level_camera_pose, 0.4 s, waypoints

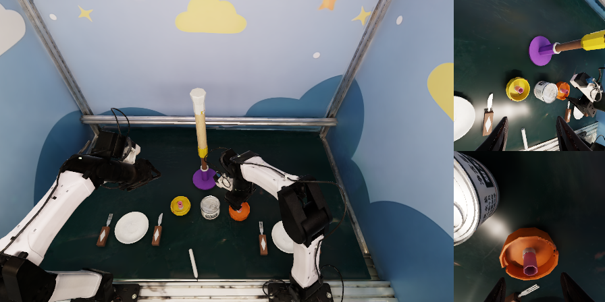R 65 815 425, 1 100 0, 61 -1 79, 58. L -233 661 430, 43 81 40, 85 -51 12, 55. Camera 885, 2 77 64, 100 -2 0
R516704356501600500561499579058 L442665358543581540585449512055

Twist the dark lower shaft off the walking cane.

R509690363474595519559501580060 L449654366559558557579443475056
